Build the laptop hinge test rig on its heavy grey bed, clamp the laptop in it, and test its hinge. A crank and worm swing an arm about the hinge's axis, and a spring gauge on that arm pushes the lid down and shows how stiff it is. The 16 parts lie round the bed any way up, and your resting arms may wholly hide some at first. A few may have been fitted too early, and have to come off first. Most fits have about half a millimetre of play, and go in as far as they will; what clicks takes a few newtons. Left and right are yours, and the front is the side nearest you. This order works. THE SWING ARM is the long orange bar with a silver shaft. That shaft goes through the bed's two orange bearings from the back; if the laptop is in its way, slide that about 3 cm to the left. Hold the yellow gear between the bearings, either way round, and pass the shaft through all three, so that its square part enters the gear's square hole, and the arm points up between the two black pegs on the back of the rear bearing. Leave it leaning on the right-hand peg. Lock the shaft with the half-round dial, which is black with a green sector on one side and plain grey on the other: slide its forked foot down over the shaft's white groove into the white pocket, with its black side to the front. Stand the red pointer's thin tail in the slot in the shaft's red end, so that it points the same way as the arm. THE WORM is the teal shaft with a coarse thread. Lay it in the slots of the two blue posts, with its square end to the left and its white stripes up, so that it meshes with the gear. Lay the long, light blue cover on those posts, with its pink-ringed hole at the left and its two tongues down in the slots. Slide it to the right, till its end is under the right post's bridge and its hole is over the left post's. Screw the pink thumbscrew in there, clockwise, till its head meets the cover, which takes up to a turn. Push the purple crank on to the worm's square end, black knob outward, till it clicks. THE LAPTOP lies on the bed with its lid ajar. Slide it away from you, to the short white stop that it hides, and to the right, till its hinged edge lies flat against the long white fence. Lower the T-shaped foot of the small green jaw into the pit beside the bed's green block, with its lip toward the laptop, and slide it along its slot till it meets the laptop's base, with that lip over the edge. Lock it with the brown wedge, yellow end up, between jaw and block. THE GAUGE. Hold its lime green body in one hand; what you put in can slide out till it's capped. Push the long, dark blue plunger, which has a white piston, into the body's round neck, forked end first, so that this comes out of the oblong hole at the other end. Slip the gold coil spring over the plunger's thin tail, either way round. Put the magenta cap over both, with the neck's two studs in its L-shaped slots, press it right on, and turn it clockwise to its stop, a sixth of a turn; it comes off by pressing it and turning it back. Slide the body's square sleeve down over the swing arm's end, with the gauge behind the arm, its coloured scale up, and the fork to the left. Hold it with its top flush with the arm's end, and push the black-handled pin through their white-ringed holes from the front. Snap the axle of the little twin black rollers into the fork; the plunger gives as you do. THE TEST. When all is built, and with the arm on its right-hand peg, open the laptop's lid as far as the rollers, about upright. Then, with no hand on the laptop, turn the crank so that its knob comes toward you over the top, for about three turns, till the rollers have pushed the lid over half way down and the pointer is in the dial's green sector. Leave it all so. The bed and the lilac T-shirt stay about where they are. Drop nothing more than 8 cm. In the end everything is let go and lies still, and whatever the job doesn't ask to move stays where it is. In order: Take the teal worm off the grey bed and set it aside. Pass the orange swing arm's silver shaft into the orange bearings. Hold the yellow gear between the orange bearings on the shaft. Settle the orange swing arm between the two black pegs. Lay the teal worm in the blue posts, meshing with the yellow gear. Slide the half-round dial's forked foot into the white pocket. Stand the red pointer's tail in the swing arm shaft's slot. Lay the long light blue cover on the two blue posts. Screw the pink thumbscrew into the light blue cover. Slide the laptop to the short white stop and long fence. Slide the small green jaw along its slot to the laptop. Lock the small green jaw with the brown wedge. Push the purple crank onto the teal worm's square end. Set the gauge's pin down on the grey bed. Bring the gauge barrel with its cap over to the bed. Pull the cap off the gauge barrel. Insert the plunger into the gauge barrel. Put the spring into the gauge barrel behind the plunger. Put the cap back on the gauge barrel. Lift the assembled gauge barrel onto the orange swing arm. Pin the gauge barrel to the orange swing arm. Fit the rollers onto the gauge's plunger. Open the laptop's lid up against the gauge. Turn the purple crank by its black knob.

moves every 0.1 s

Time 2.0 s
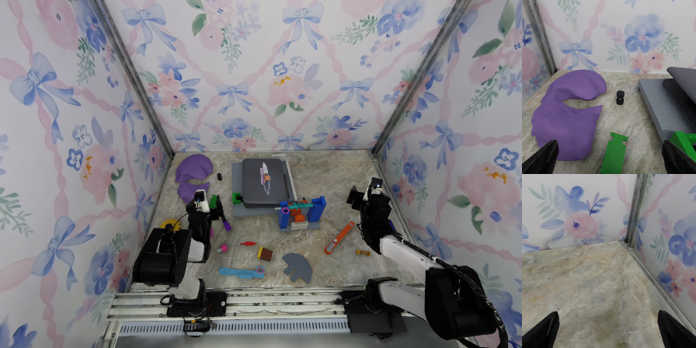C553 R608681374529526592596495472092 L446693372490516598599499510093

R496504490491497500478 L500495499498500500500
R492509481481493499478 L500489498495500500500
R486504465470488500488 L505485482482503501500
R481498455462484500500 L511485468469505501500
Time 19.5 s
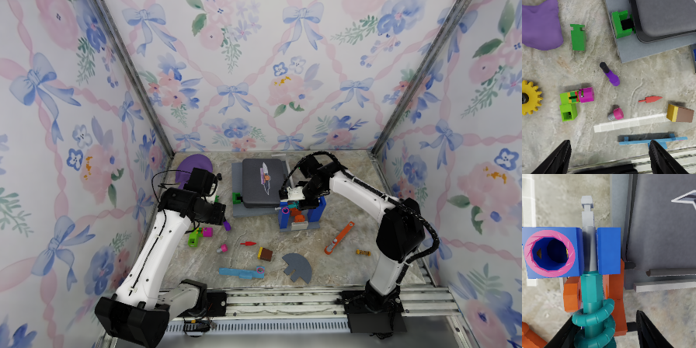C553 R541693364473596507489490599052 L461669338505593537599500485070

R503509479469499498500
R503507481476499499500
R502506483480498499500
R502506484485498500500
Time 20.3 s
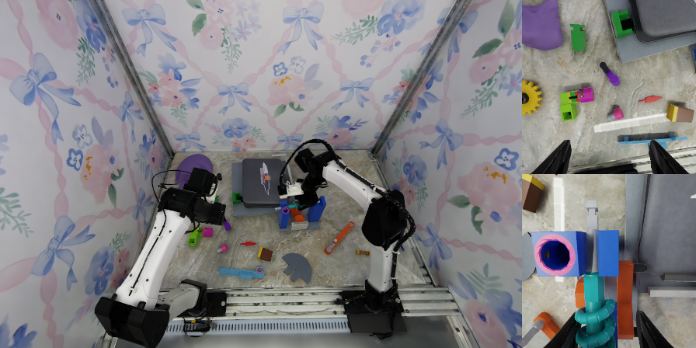C553 R541692363474596491490507599052 L461669338505593537599500485070

R503509485490498499500
R503508487491499499500
R504507488492499499500
R504504489494499499500
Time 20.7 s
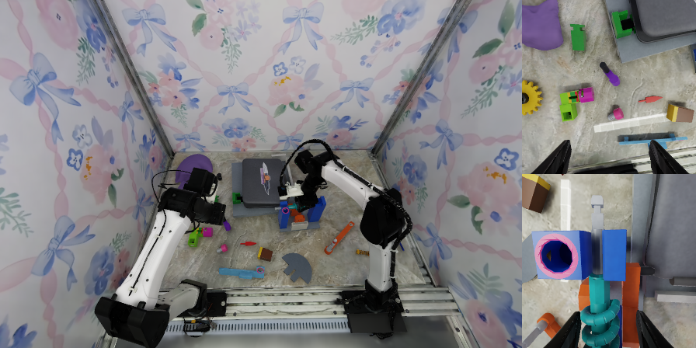C553 R541694362474595486489512599052 L461669338505593537599500485070

R503501491496499499500
R502500494
R501501496
R501501498
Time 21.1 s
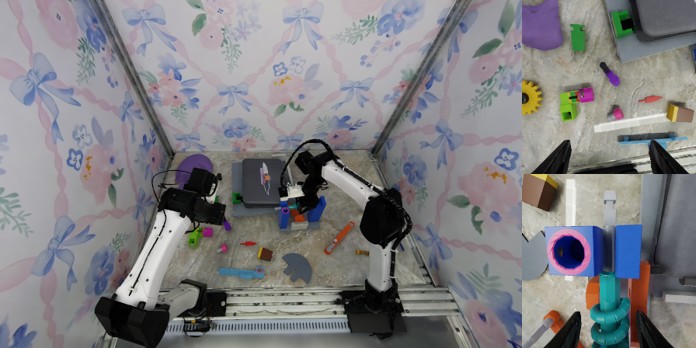C553 R542694360474595483488515598052 L461669338505593537599500485070

hold
hold
R501499501500501499492
R503497502500501499492
R503497502500501500495
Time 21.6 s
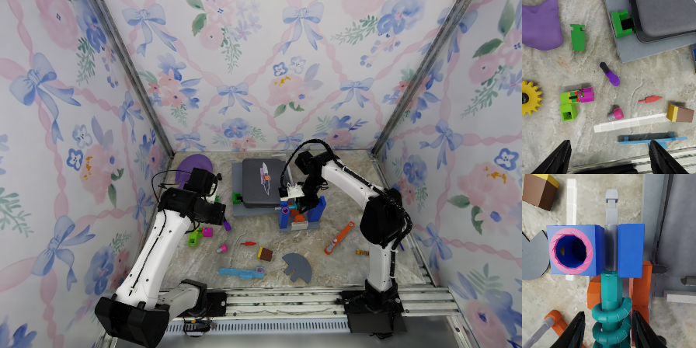C553 R542694360475595482489515598045 L461669338505593537599500485070

R502497503
R501497504
R501497503
R500497503
R500497503
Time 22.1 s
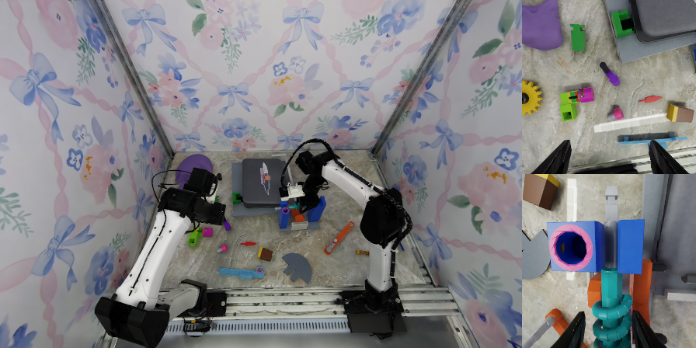C553 R542694360475595482489516598044 L461669338505593537599500485070

R500497503
R500498502
hold
hold
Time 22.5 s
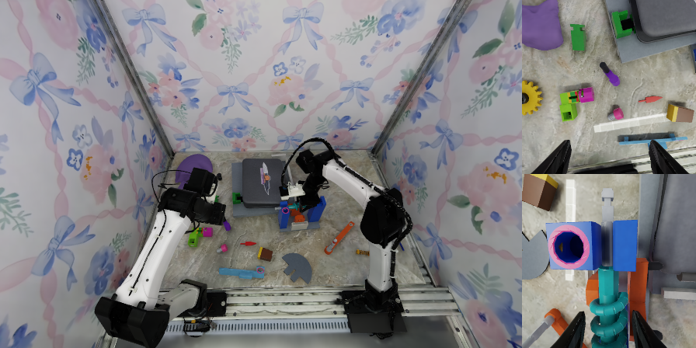C553 R542693360474595483489515598044 L461669338505593537599500485070

R500500500500500500474
R500500500500500499474
R500500501500500500487
R500500500500500500488
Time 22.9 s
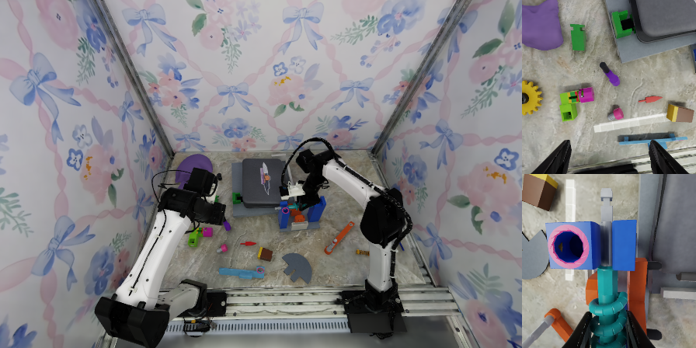C553 R542693361474595483489515598032 L461669338505593537599500485070

R500501500500500500488
R500501500500500500488
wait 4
R500498500
R500495500
R500492500
R500489500
R500489500
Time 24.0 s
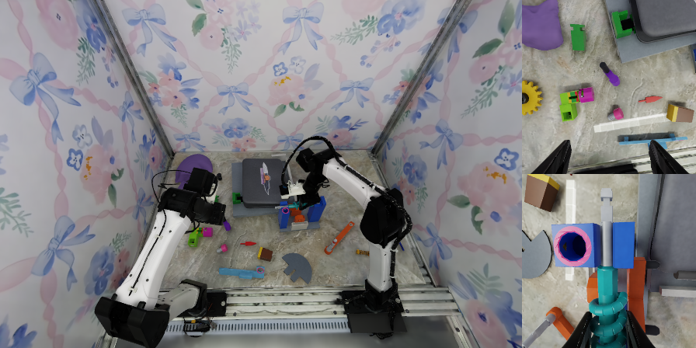C553 R542691361474595483489515598031 L461669338505593537599500485070

R500489499
R500492499
R500492499
R500492500
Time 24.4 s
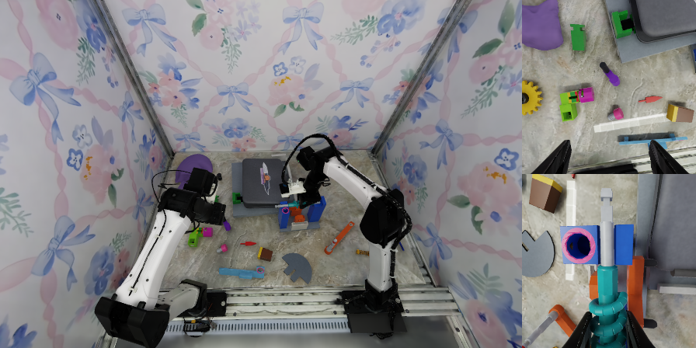C553 R542689361474595483489515598031 L461669338505593537599500485070

R500490500
R500492499
R501495498
R501498498
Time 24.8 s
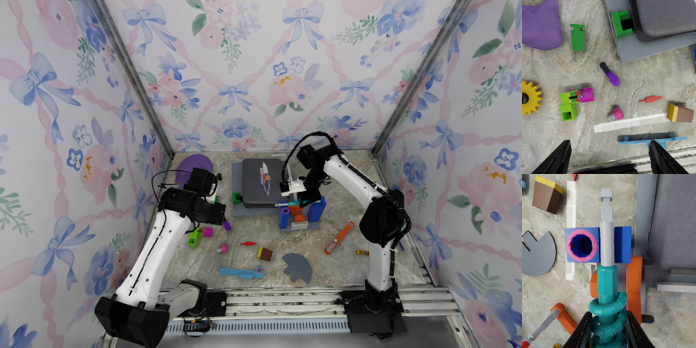C553 R542687361474595483489515598031 L461669338505593537599500485070

R500498499
R500498499
hold
hold
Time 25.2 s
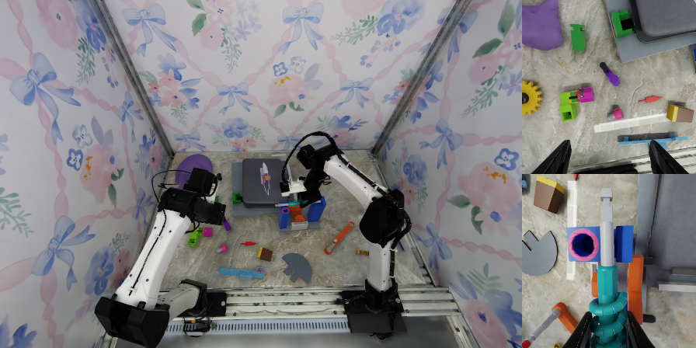C553 R542687361474595483489515598031 L461669338505593537599500485070

hold
hold
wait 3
R500497500
R500494500
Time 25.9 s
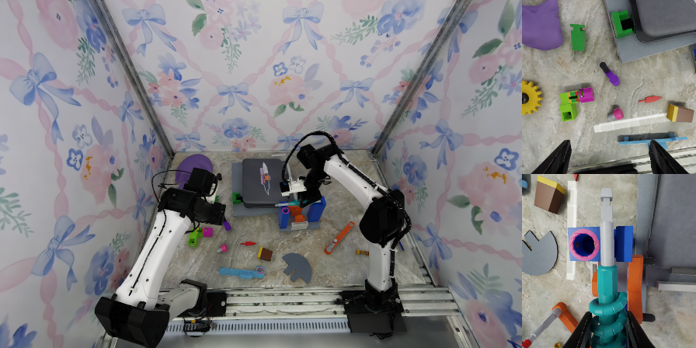C553 R542686361474595483489515598031 L461669338505593537599500485070

R502489501501500500490
R504488502502500500490
R510487504505501501490
R515486506507502502490
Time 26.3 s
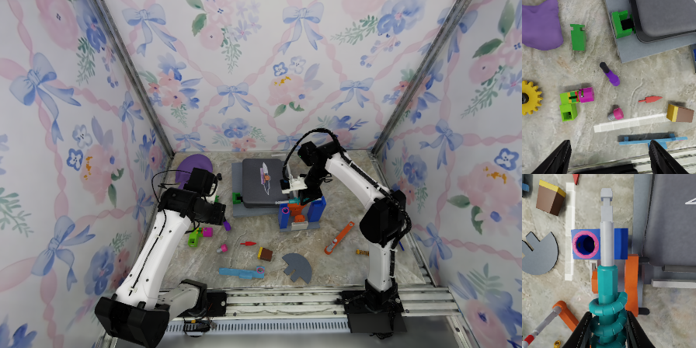C553 R543683361473595484490513599031 L461669338505593537599500485070

R525479510513503504490
R530471514519503506490
R542458521530505507490
R551450528537506507490
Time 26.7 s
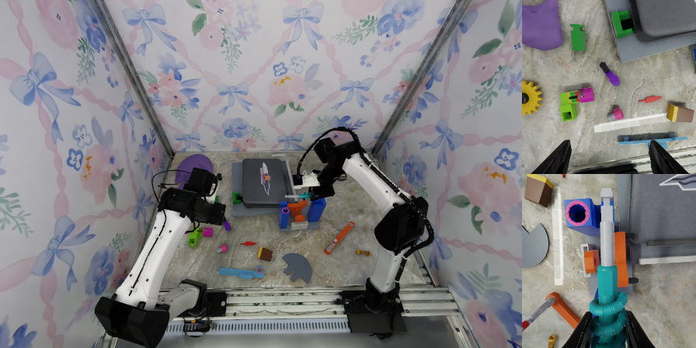C553 R554677364467595499496499600031 L461669338505593537599500485070

R562464534539509503490
R568479539538510500490
R565510539529510496490
R560530539522509494490
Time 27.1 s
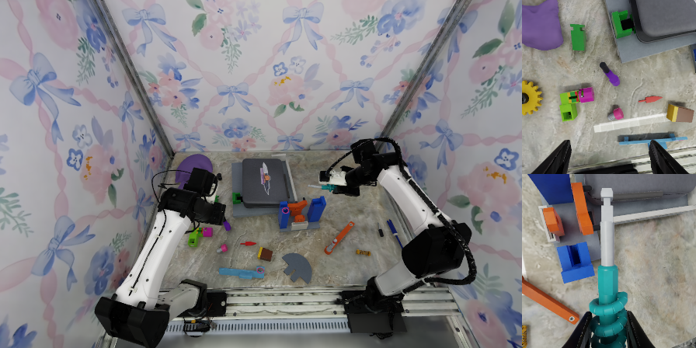C553 R575675370468591527509475596031 L461669338505593537599500485070

R551545537515507493490
R546550534512506493490
R543553533510505493490
R542559532507504493490
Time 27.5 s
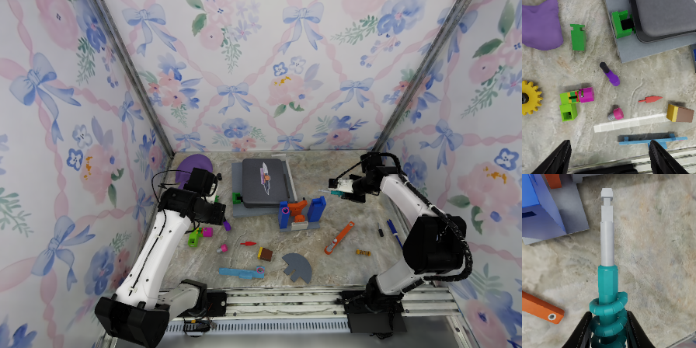C553 R589694375474591531516472595031 L461669338505593537599500485070

R541560530505504493490
R539558528505504493490
R529549523505503494490
R521543517505502495490
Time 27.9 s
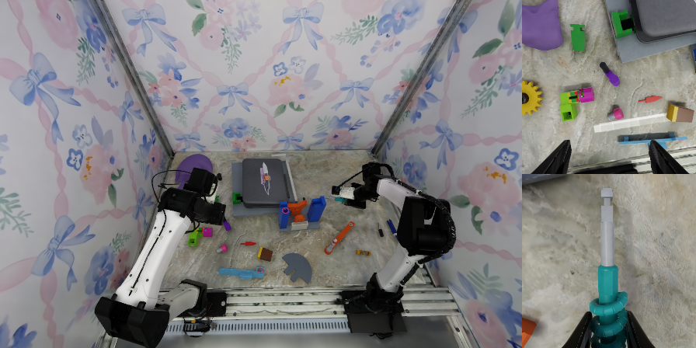C553 R599714380478593528519476595031 L461669338505593537599500485070

R512529513506500496490
R508520510506500496490
R507510509506500497490
R506505509505500497490
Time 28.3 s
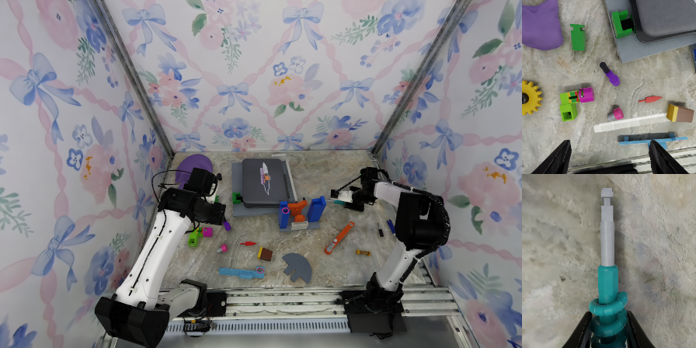C553 R600720381479593529519474595031 L461669338505593537599500485070

R506503507504500497490
R506503505504501497490
R505502505504501497490
R505502504503501497490
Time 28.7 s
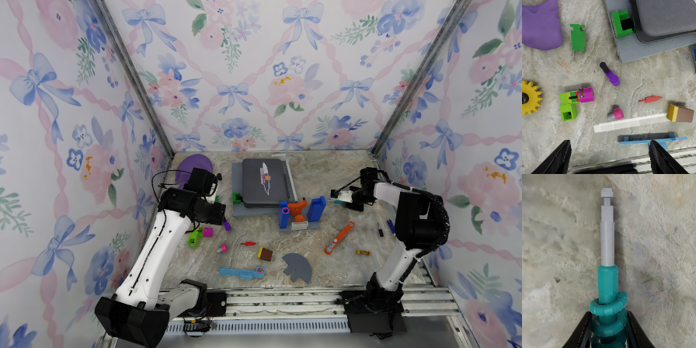C553 R601720381480593531519473594031 L461669338505593537599500485070

R505501503503501498490
R504500503
R502500501
hold
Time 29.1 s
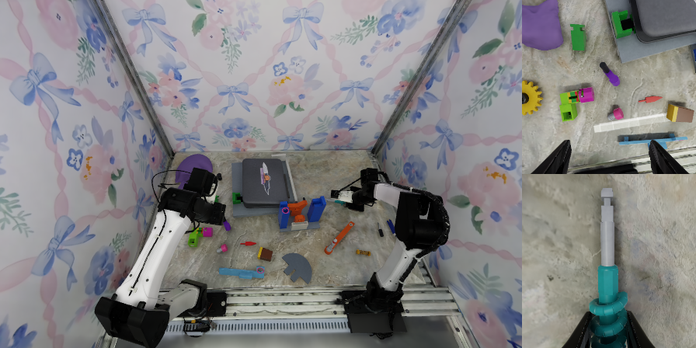C553 R602721382481593533519471594031 L461669338505593537599500485070

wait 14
R500499500
R500501500
R500503500
R500504500
R500506501
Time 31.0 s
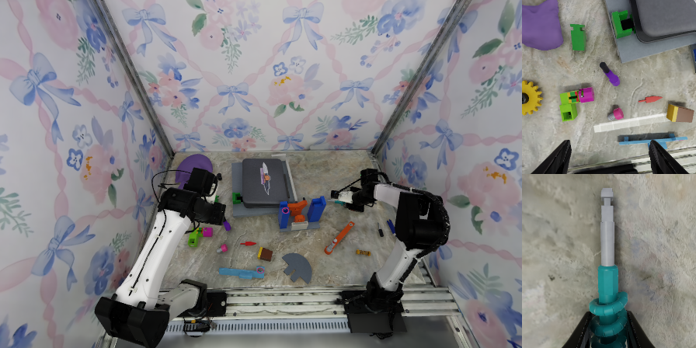C553 R602721382481593533519471594031 L461669338505593537599500485070

R500507502
R500508503
R500509502
R500510501
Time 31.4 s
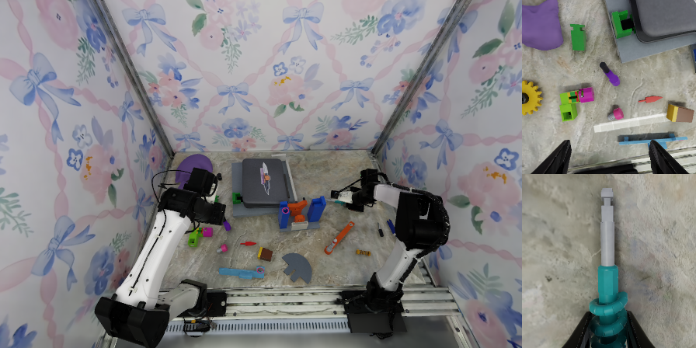C553 R602721382481592534519469593031 L461669338505593537599500485070

R500511500
R500500500500500500490
R500500500
hold
hold
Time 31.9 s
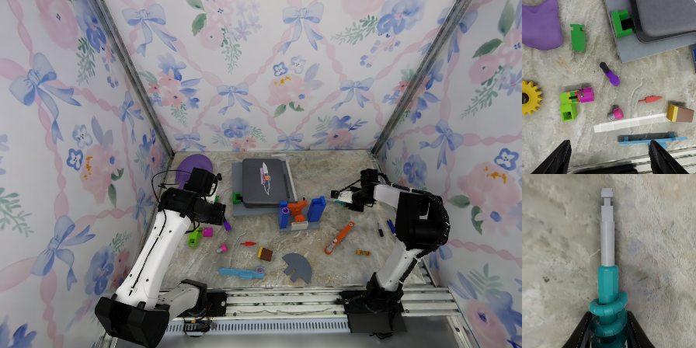C553 R602721383481592535519469593031 L461669338505593537599500485070

R500500500500500500514
R500500500500500500512
R500501500500500500509
hold
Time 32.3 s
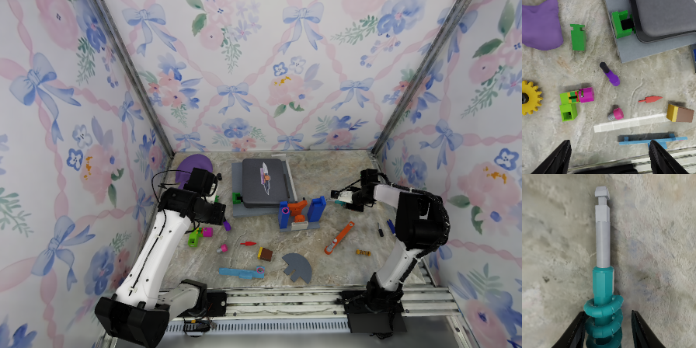C553 R602721383481592535519469593043 L461669338505593537599500485070

hold
hold
hold
hold
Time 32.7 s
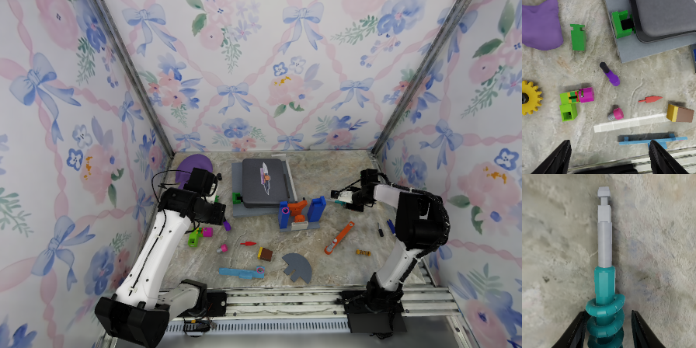C553 R602721383481592535519469593043 L461669338505593537599500485070

hold
hold
hold
R500498499 L511503498499502501467
R500497498 L521506495498503501467
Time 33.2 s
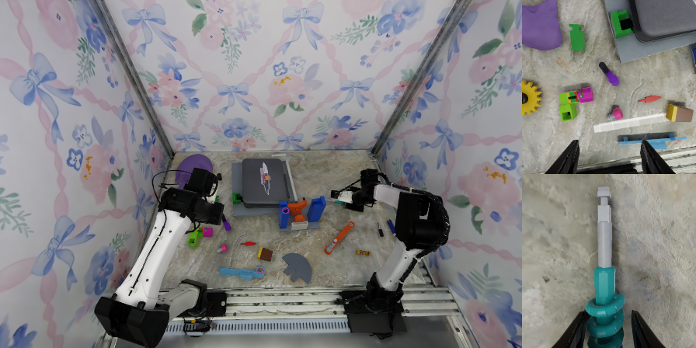C553 R602721383481592535519469593043 L463669338506593537599500483046

R500494498 L539512491496506502482
R501492497 L549518490494506503500
R501490496 L559523488494506504500
R501490496 L563525488495504505500
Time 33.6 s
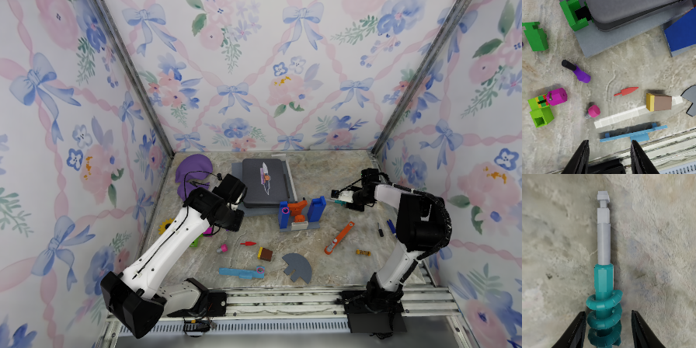C553 R602719382482592535519468593043 L481674333509595529595501469037

R502489496 L566523488498502505500
R502488496 L567521489500500505500
R502486496498501501500 L569516488502499502500
R502484497 L570513487503498500500
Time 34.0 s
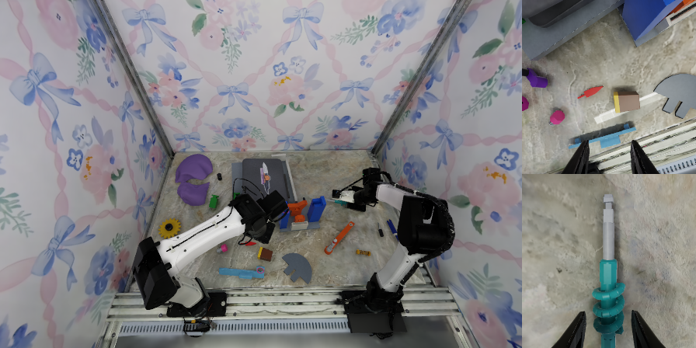C553 R602717380481592534519469593043 L505682327506597524591504460037

R502476493497508504500 L570510481502499496500
R501469488496513507500 L569509477501500492500
R500459478493526514500 L568503470498505484500
R498452472490536519500 L569497465495510477500
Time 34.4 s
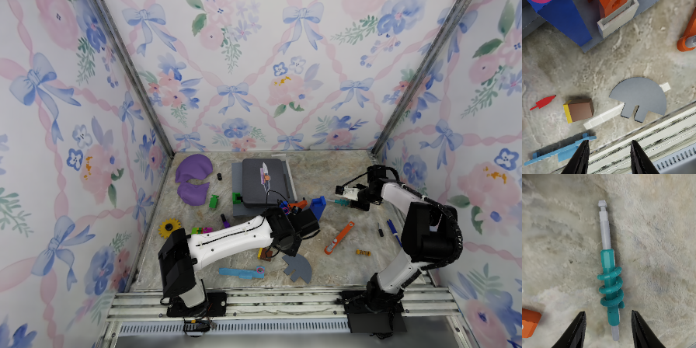C553 R603708376481592534533474591043 L526685318517596523588496454037

R496452468488541522500 L573501473498515478500
R495455468488541523500 L577509482501519481500
R495464471488537521500 L577523502508518490500
R495470475489532519500 L576529519515516496500
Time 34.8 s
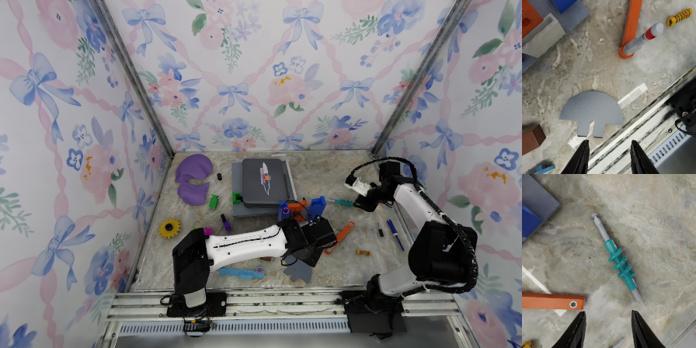C553 R602694368478591534567489574043 L547690314533592520579484440037

R495478483491525515500 L571527528518513499500
R496483488493519512500 L564523532520511501500
R497489493496512509500 L550516527517508501500
R498492497498507506500 L538511523515507501500
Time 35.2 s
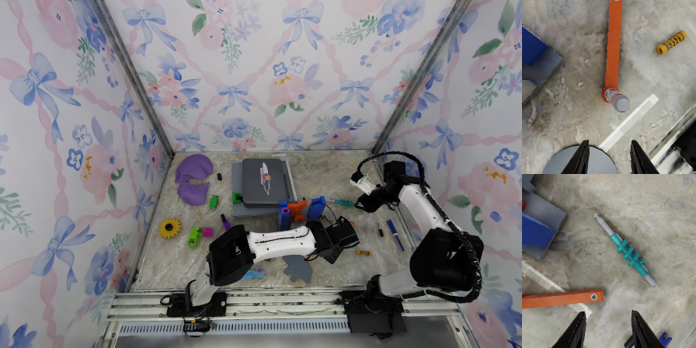C553 R602690364476591532579499561043 L565699322534589529572494431037

R498493500499504504500 L524507516511505501500
R498494502500503503500 L518504511509504501500
R498494503500502503500 L512502507507502501500
R498493503501502503500 L508502505505501501500
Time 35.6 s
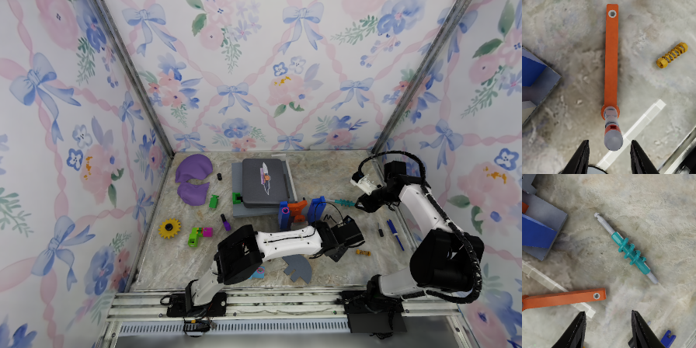C553 R602690363475591532580501560043 L569700325535588533570499429037

R498494503 L506502503504501501500
R499497502 L505502503503501501500
L504503503503501501500
L504504502503501501500
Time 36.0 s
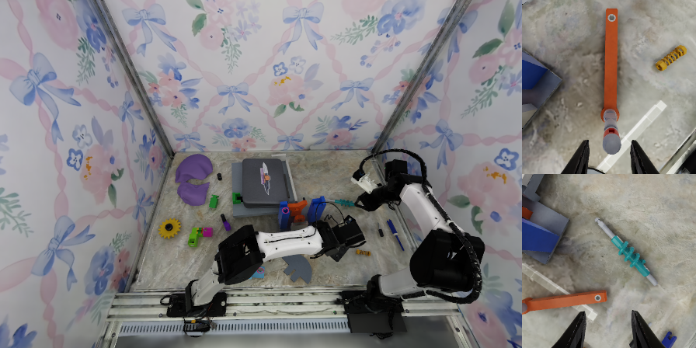C553 R601688364473591533581502559043 L570700325535587534570500429037

L503504501
L503502501
L502499501
L502497502
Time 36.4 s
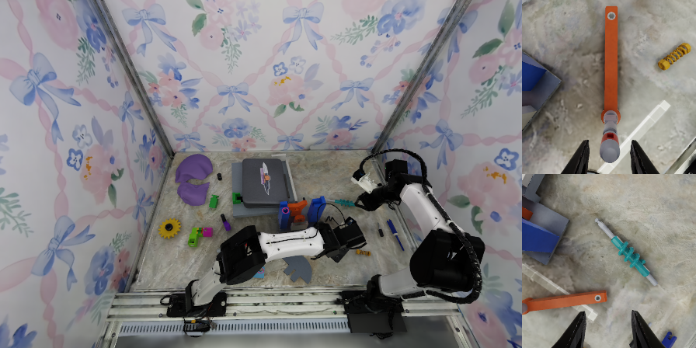C553 R601688364473591533581503559043 L571701325534587535569502428037

L501498501
hold
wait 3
L500505503
L500509505
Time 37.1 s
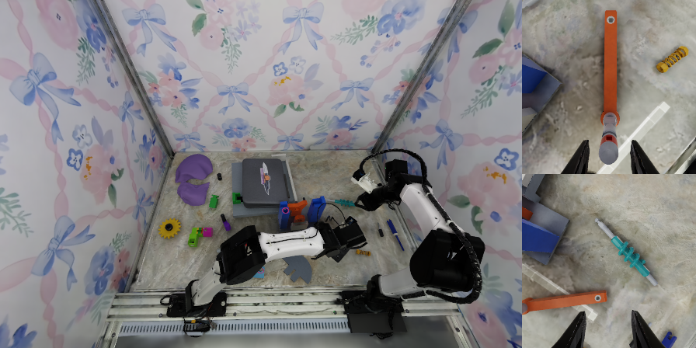C553 R601688364473591533581503559043 L571700326535587536569502428037

L502516506
L502522506
L502526505
L499523504
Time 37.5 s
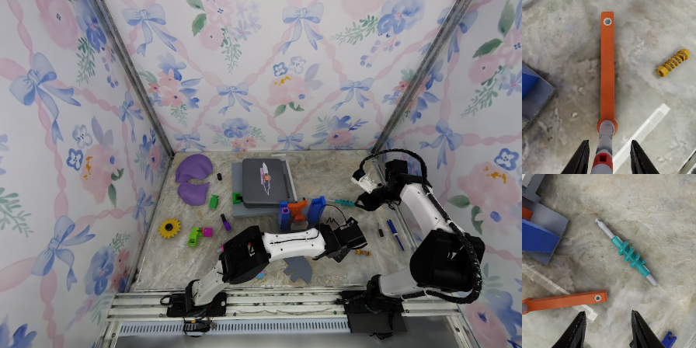C553 R601688364473591533581503559043 L573704326536586536569502428037

L498519504498499501500
L498517504
L499517504
L498519503
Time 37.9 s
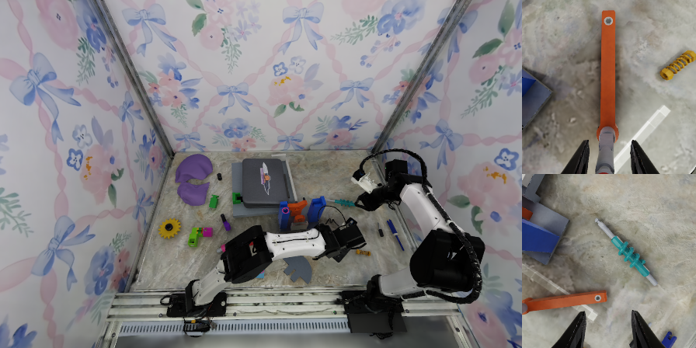C553 R601688364473591533581503559043 L574706328536586537569501428037

L497520502497500502500
L497518502497500502500
L497515502497500502500
L497513500497501502500
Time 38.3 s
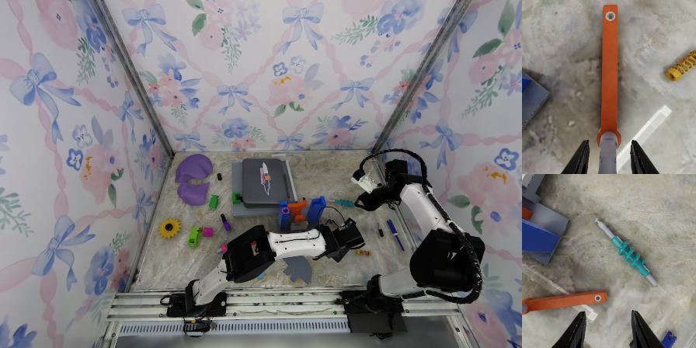C553 R601688364473591533581503559043 L574709328535586537570502428037

L497510499
L497508499
L497508499
L497508499
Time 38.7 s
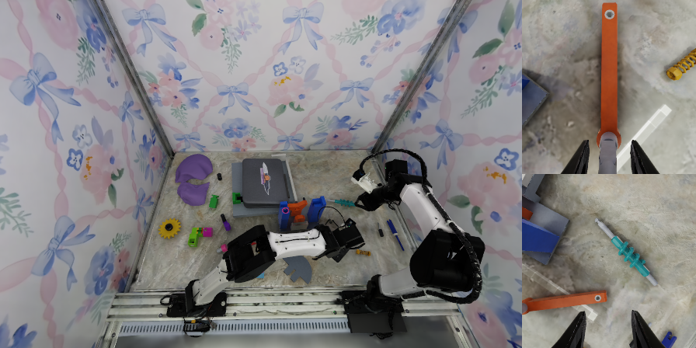C553 R601688364473591533581503559043 L574710328536586536569501428037

L497508499
L497507499
L497506499
L499503499
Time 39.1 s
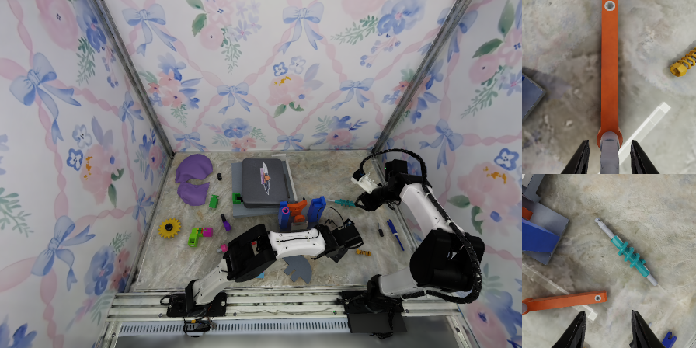C553 R601688364473591533581503559043 L574711328535587534569501428037

hold
hold
hold
hold
L500499500501499499462
